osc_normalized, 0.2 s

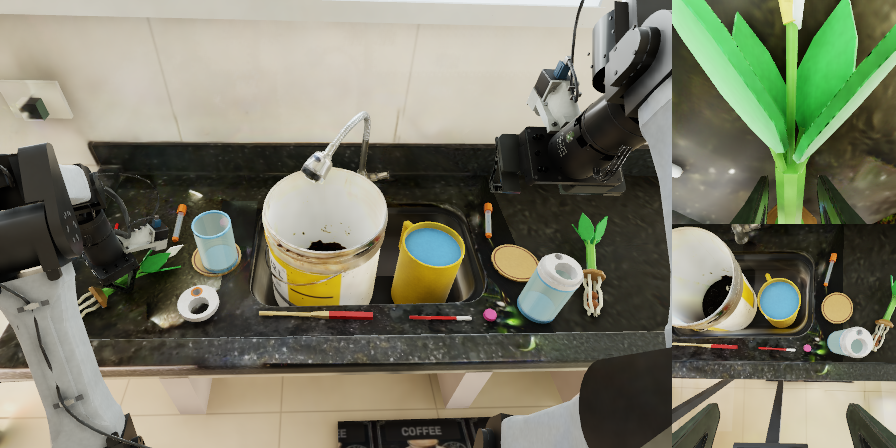R 276 -274 369, 47 2 -88, -1 -100 -2, 92. L 385 379 27, 1 -2 -100, -73 -68 0, 36. Camera -120 6 702, 70 -6 -71, -4 -100 4

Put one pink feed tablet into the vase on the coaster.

[0.000, 0.000, 0.000, 0.000, 0.000, 0.000, -1.00, -0.003, 0.003, -0.003, 0.000, 0.000, 0.000, 0.23]
